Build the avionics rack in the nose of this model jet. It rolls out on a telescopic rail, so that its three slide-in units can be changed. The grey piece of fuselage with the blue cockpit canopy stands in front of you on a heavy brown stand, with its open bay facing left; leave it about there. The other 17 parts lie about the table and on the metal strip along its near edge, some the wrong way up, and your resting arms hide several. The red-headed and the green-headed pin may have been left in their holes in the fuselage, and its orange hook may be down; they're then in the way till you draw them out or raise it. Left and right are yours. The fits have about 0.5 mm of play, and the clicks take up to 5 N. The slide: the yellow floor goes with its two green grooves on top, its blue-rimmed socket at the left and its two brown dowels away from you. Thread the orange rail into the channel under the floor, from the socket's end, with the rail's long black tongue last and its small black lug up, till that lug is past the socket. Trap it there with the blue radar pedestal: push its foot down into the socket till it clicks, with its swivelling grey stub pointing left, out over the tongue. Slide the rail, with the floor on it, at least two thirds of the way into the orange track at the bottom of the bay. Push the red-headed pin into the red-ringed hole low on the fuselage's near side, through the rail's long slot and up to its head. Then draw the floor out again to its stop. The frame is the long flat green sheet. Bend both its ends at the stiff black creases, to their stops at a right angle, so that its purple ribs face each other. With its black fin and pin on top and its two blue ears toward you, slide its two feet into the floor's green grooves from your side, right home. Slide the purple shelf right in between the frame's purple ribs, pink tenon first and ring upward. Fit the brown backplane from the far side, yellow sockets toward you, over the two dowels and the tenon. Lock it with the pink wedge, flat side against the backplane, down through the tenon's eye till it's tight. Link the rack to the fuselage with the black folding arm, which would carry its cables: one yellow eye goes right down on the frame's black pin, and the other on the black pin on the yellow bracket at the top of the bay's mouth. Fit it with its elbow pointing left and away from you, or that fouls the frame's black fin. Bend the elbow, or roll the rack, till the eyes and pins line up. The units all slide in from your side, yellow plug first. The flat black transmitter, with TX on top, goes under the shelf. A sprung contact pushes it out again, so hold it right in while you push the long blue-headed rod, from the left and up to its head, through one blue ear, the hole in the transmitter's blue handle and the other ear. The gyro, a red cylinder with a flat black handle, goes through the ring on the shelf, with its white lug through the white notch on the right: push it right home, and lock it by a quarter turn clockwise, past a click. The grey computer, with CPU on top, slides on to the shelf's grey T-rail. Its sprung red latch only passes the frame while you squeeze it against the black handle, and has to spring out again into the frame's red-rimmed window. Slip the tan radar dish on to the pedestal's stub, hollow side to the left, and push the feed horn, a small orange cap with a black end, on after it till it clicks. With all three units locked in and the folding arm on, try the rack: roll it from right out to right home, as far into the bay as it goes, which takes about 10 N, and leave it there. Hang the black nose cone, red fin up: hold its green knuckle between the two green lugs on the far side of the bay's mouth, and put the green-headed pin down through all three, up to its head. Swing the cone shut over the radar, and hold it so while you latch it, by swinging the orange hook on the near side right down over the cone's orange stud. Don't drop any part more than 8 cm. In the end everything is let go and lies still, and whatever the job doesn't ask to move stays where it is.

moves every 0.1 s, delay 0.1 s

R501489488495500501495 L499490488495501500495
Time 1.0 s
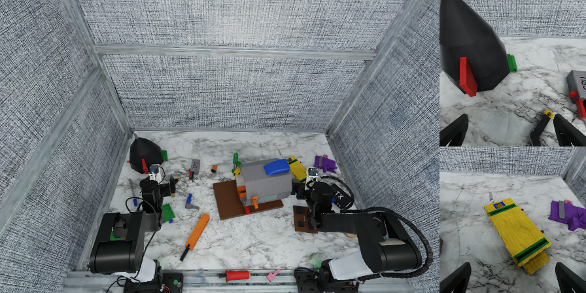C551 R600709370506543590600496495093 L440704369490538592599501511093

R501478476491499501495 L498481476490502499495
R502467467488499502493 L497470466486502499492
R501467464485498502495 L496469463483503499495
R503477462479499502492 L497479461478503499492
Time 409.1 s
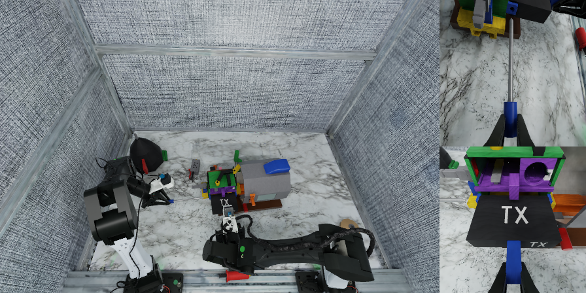C551 R512702323487549586599501514014 L454700340574567492513475404013

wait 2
R499501501
hold
R499501502
R499501502
R499501502
R499501502
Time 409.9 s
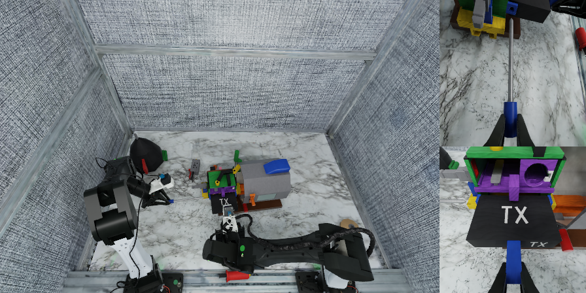C551 R512702324487549586599502514014 L454700340574567492513475404013

R499501502
R499501502
R499501502
R499501502
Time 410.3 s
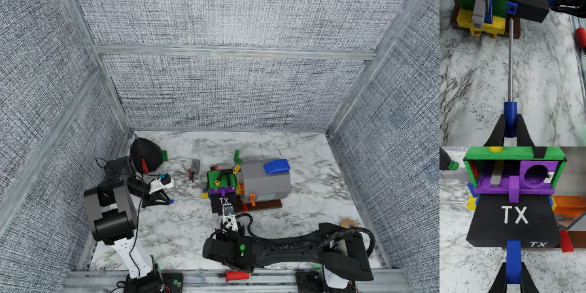C551 R512702325487549586599502514014 L454700340574567492513475404013

R499501502
R499502503
R499502505
R499502506
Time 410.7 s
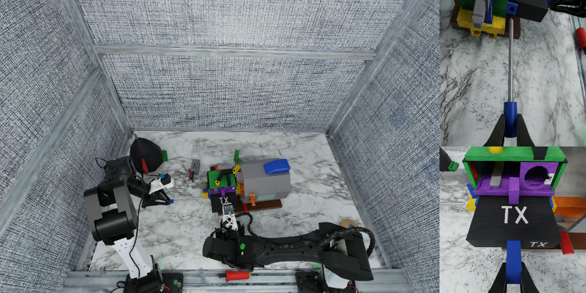C551 R512702325487549586599502514014 L454700340574567492513475404013

R499502507
R499502505
R499502503
R499502501
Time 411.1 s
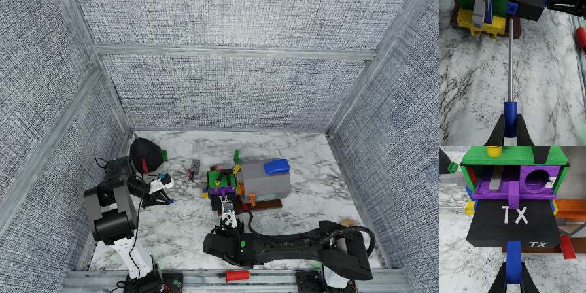C551 R511702327486550586599502515014 L454700340574567492513475404013

R499502500
R499502500
R499502500
hold
hold
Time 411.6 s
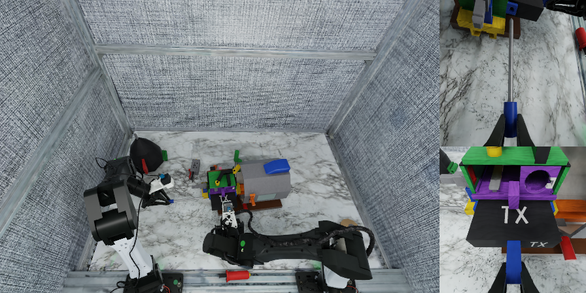C551 R511702327487549586599502514014 L454700340574567492513475404013

hold
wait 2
R499501502
R499501505
R499501507
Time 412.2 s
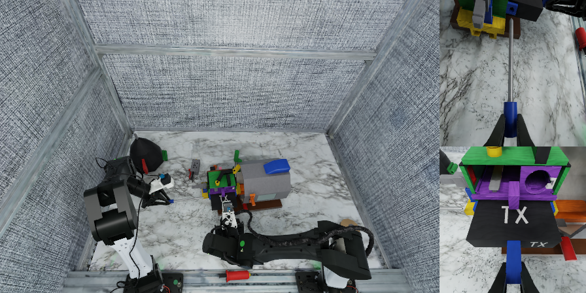C551 R511702328487549586599501514014 L454700340574567492513475404013

R498500509
R498500510
R498500509
R498500509
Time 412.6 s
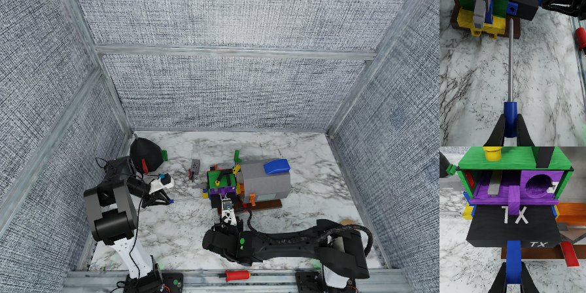C551 R511702330487548587599502514014 L454700340574567492513475404013

R498500509
R498500509
R498500510
R498500510
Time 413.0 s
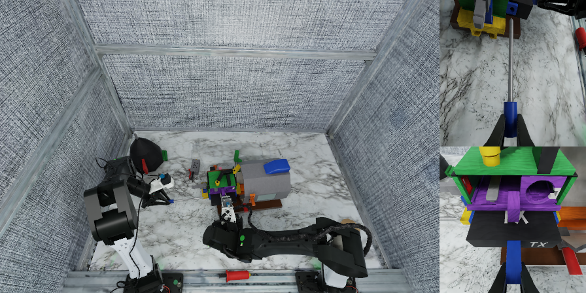C551 R511702332487548587599502514014 L454700340574567492513475404013

R498500510
R498500510
R498500511
R497500511
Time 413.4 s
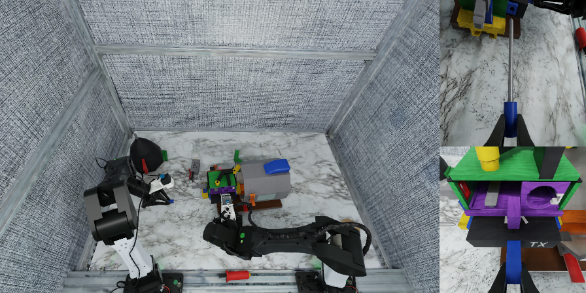C551 R510702335487548587599502514014 L454700340574567492513475404013

R497500511
R497500512
R498500512
R498500509
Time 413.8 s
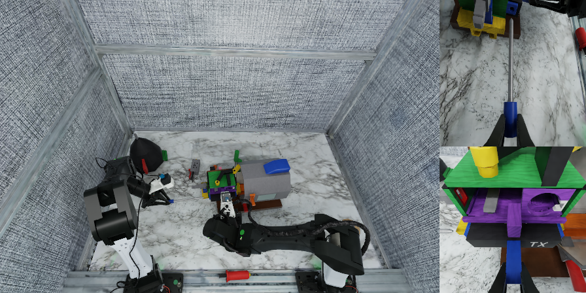C551 R510702337487548587599502514014 L454700340574567492513475404013

R498500506
R498500505
R498500505
R498500505
R498500505
R498500505
R498500504
R499500507499501500507
R498499510
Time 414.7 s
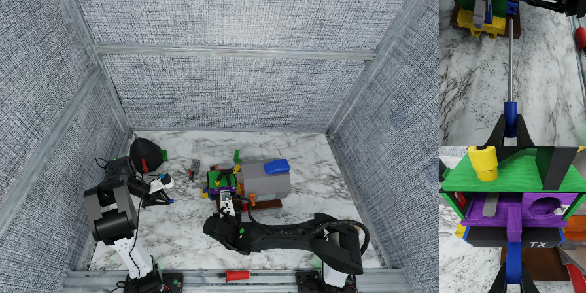C551 R510702338487548587599501514014 L454700340574567492513475404013

R499499511
R499499513
R499499513500501501500
R499499511
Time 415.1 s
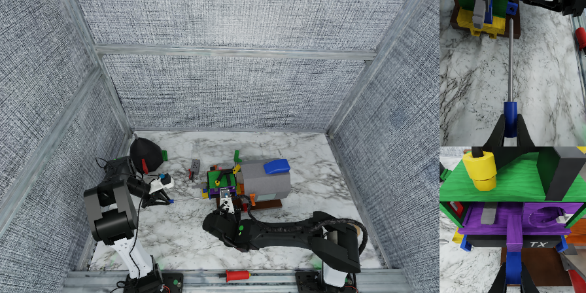C551 R509702340487549586599502513014 L454700340574567492513475404013

R500498510
R500497513
R500497513
R501496514501502502500
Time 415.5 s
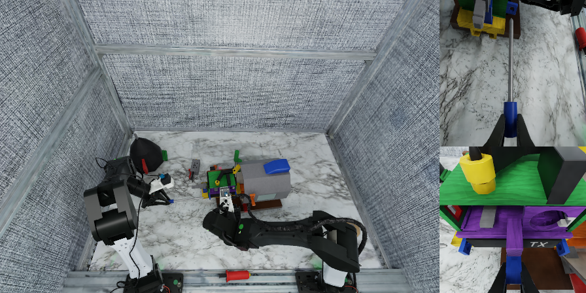C551 R509702342487549586599501514014 L454700340574567492513475404013

R502495513502503503500
R502494515502504503500
R503493517502504504500
R503491518503505504500
R504490518503505504500
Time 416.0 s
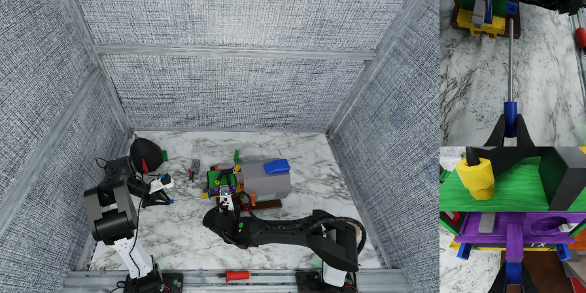C551 R509702342487549586599502514014 L454700340574567492513475404013

R504489520504506505500
R505488522504506505500
R505488522504506505500
R505488522504506505500
R505488522504506505500
R505488522504506505500
R505488522504506505500
R505488522504506505500
R505488522504506505500
R505488522504506505500
R505488522504506505500 L503500500
R505488522504506505500 L506500501
R505488522504506505500 L506500501
R505488522504506505500 L507500501
R505488522504506505500 L508499501
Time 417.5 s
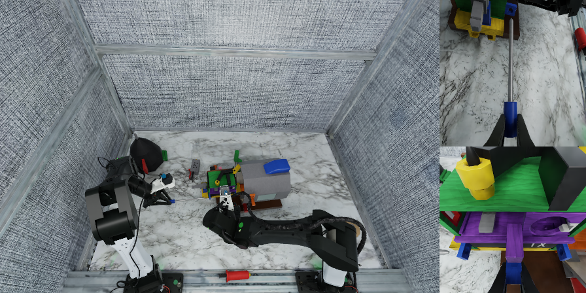C551 R509702342487549586599501514014 L455700340573567491512474404013

R505488522504506505500 L507499501500499499490
R505488522504506505500 L506499500
R505488522504506505500 L504498500
R505488522504506505500 L503498500
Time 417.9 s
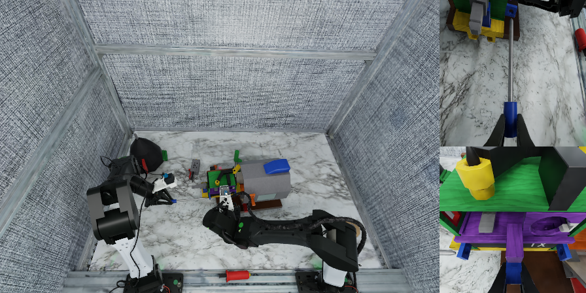C551 R509702342487549586599501514014 L457701340573568490512474404013

R505488522504506505500 L503498500
R505488522504506505500 L503498500
R505488522504506505500 L503498500
R505488522504506505500 L502498500
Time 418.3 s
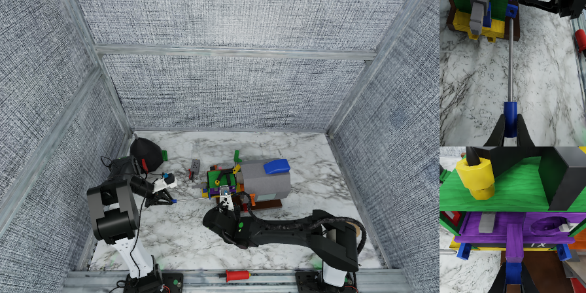C551 R509702342487549586599501514014 L457701340573567490512473404013

R505488522504506505500 L501497500
R505488522504506505500 L500497500
R505488522504506505500 L500498500
R505488522504506505500
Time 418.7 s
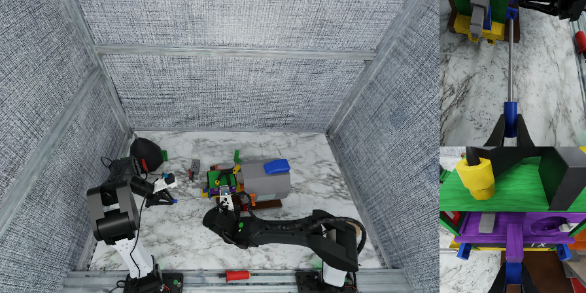C551 R509702342487549586599501514014 L457700340574567491512474404013

R505488522504506505500
R505488522504506505500
R505488522504506505500 L501500500
R505488522504506505500 L503500501499500500490
R505488522504506505500 L503500501
R505488522504506505500 L503500501
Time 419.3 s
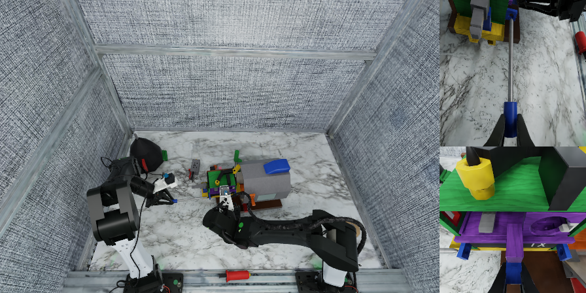C551 R509702342487549586599501514014 L458700340574567491512474404013

R505488522504506505500 L502500501
R505488522504506505500 L502500501
R505488522504506505500 L502500501
R505488522504506505500 L502500501
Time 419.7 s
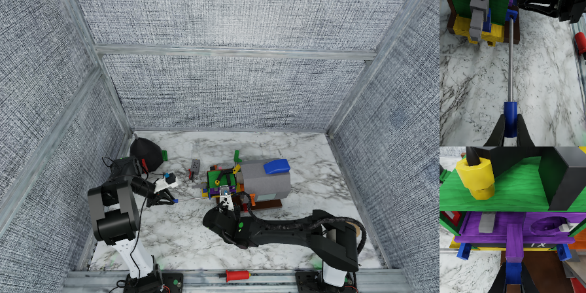C551 R509702342487549586599501514014 L458700340574567491512473404013

R505488522504506505500 L502500500
R505488522504506505500 L502500500
R505488522504506505500 L503500500
R505488522504506505500 L502500501
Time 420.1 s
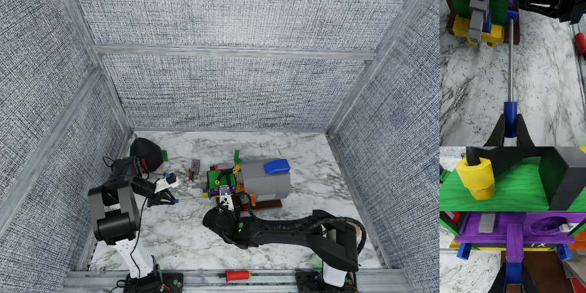C551 R509702342487549586599501514014 L459700340574567491512473404013

R505488522504506505500 L503500501
R505488522504506505500 L504499501
R505488522504506505500 L506499501
R505488522504506505500 L508499501
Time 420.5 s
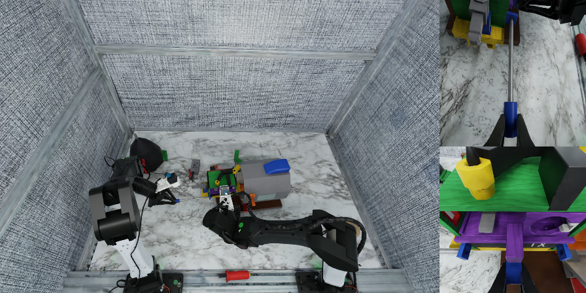C551 R509702342487549586599501514014 L460700340574567491512473404013

R505488522504506505500 L507500501
R505488522504506505500 L507500501
R505488522504506505500 L507500501
R505488522504506505500 L506500501
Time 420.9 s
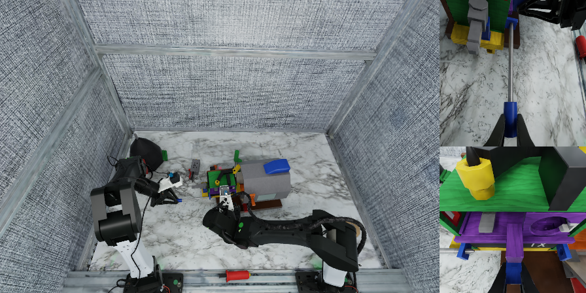C551 R509702342487549586599501514014 L462700341574567491512473404013

R505488522504506505500 L507500501
R505488522504506505500 L508500501
R505488522504506505500 L507500502
R505488522504506505500 L507500502
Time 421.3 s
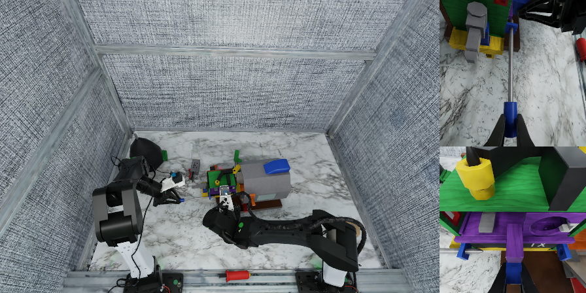C551 R509702342487549586599501514014 L465700341574567491512473404013

R505488522504506506500 L507500502
R505488522504506505500 L507500501
R505488522504506505500 L504500501
R505488522504506505500
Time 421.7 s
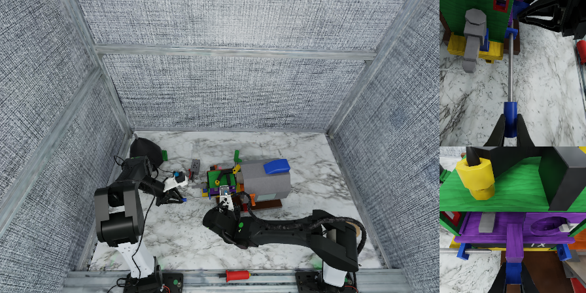C551 R509702342487549586599501514014 L467700341574567491512473404013

R505488522504506505500
R505488522504506505500
R505488522504506505500
R505488522504506505500
R505488522504506505500
R505488522504506505500
R505488522504506505500 L503500501
R505488522504506505500 L506500501
R505488522504506505500 L507500501
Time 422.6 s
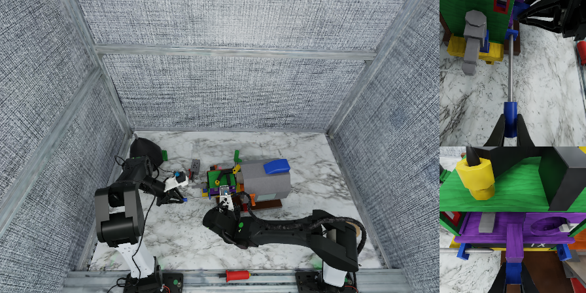C551 R509702342487549586599501514014 L468700341574567491513473404013

R505488522504506505500 L507500501
R505488522504506505500 L507500501
R505488522504506505500 L507500501
R505488522504506505500 L508500501
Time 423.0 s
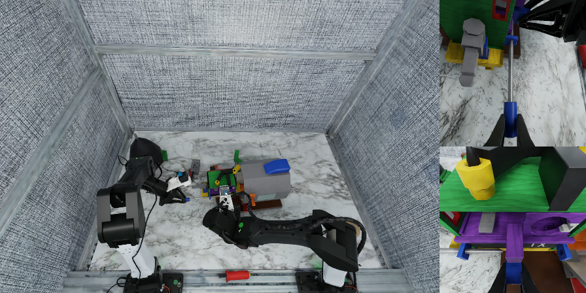C551 R509702342487549586599501514014 L470700342574567491512474404013

R505488522504506505500 L508500502
R505488522504506505500 L507500502
R505488522504506505500 L507500502
R505488522504506505500 L508500501
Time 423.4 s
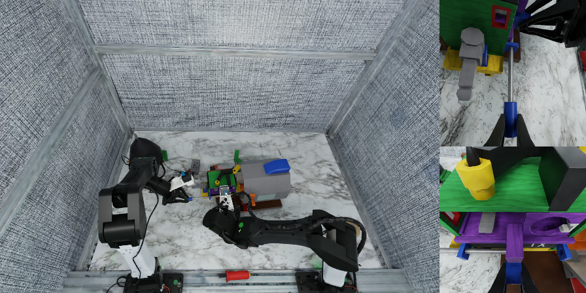C551 R509702342487549586599501514014 L473700342574567491512473404013

R505488522504506505500 L507500501
R505488522504506505500 L508500502
R505488522504506505500 L508500502
R505488522504506505500 L507500502
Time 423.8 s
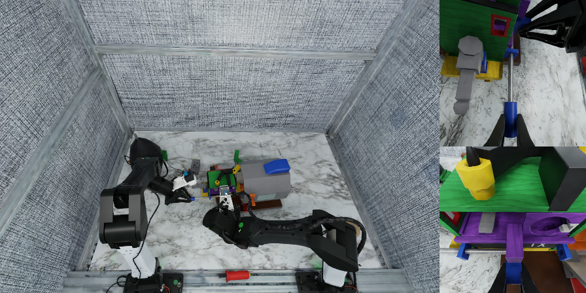C551 R509702342487549586599501514014 L476700342574567491512473404013

R505488522504506505500 L507500502
R505488522504506505500 L508500502
R505488522504506505500 L508500502
R505488522504506506500 L508500502
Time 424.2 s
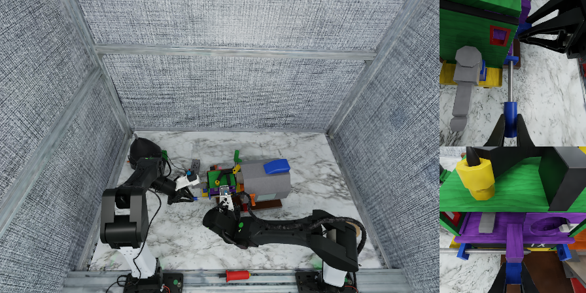C551 R509702342487549586599501514014 L478700343574567491512473404013

R505488522504506505500 L508500502
R505488522504506505500 L507500502
R505488522504506505500 L507500502
R505488522504506505500 L508500502
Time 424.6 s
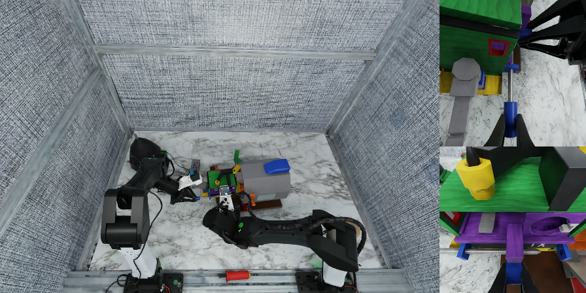C551 R509702342487549586599501514014 L480700343574567491513473404013

R505488522504506505500 L507500502
R505488522504506505500 L508500502
R505488522504506505500 L508500502
R505488522504506505500 L508500502
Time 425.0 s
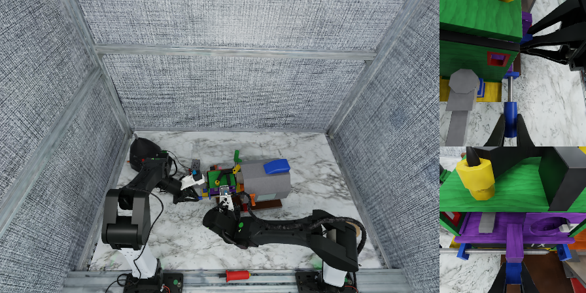C551 R509702342487549586599501514014 L483700343574567491513473405013

R505488522504506505500 L508500502
R505488522504506505500 L508500502
R505488522504506505500 L507500502
R505488522504506506500 L508500502
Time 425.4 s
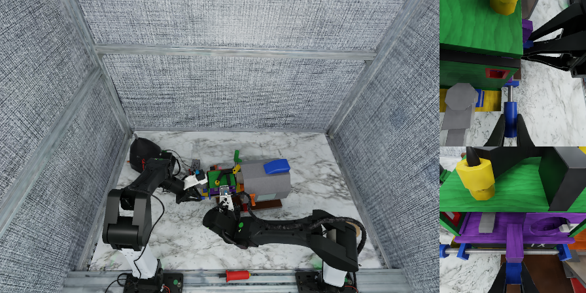C551 R509702342487549586599501514014 L486700344574567491513473405013

R505488522504506505500 L508500502
R505488522504506505500 L508500503
R505488522504506505500 L508500503501500499490
R505488522504506506500 L511499503
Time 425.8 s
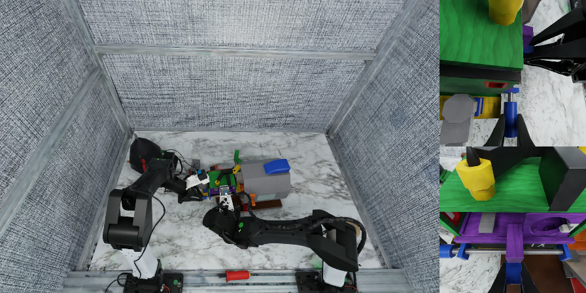C551 R509702342487549586599501514014 L487700344574567491513473405013

R505488522504506506500 L511499503
R505488522504506505500 L500500500500500500490
R505488522504506505500
R505488522504506505500
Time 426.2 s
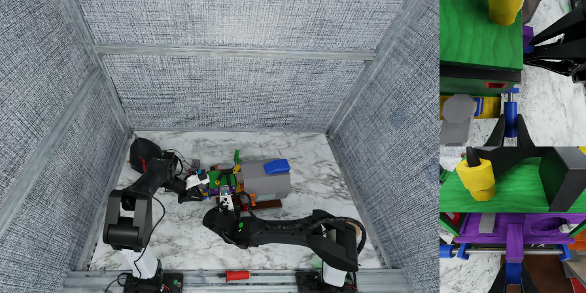C551 R509702342487549586599501514014 L487700344573567491513473405013

R505488522504506505500
R505488522504506506500 L499500501501500499508
R505488522504506505500 L498501501
R505488522504506505500 L498501501
R505488522504506505500 L498500501
R505488522504506505500 L500500501500501498500
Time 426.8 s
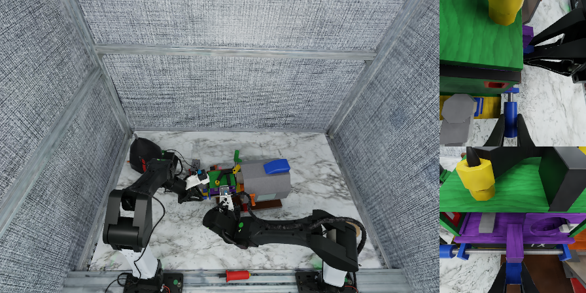C551 R509702342487549586599501514014 L487700344574567491513473404014

R505488522504506506500 L501500501500502497500
R505488522504506506500 L503501501500502497500
R505488522504506505500 L505500501500503496500
R505488522504506505500 L505500501499503497500
R505488522504506506500 L504500502499503498500
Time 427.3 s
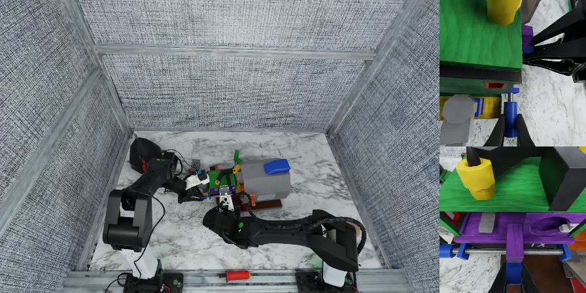C551 R509702343487549586599501514014 L487700344574567491512474404014

R505488522504506506500 L504499501498502499500
R505488522504506505500 L504499501498501501500
R505488522504506505500 L504499501499499500500
R505488522504506505500 L504500501499498500500
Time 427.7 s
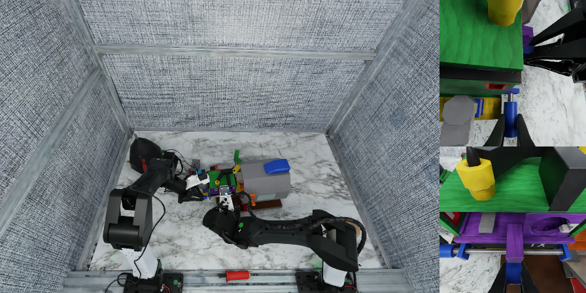C551 R509702343487549586599501514014 L487700344574567491512474404014

R505488522504506506500 L503500501500498498500
R505488522504506506500 L502500501500498497500
R505488522504506505500 L501500501500500497500
R505488522504506506500 L502500501499501496500
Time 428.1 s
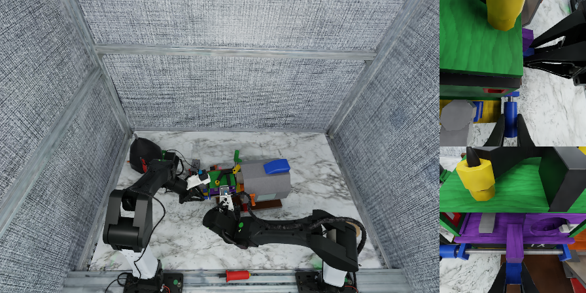C551 R509702343487549586599501514014 L488700344574567492513474404014

R505488522504506506500 L502500501499502497500
R505488522504506506500 L503500501499503498500
R505488522504506506500 L504500501
R505488522504506506500 L506499502498501499500
R505488522504506505500 L508499502
